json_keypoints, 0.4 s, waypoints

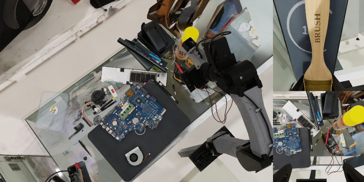R 277 -276 302, 46 -1 -89, 0 -100 1, 92. L 183 296 35, -6 -2 -100, -27 -96 3, 43. Camera 161 59 1133, 20 -16 -97, -62 -78 0
{"right": {"points": [221.0, -274.3, 408.1, 276.8, -219.6, 301.2, 276.3, -331.6, 302.3]}, "left": {"points": [190.8, 297.7, 154.3, 174.8, 265.4, 35.5, 191.8, 326.0, 33.5]}}

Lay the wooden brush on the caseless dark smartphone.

{"right": {"points": [220.9, -274.3, 408.2, 276.7, -219.5, 301.3, 276.2, -331.5, 302.4]}, "left": {"points": [196.3, 302.1, 149.6, 188.5, 277.2, 29.5, 202.9, 328.0, 29.7]}}
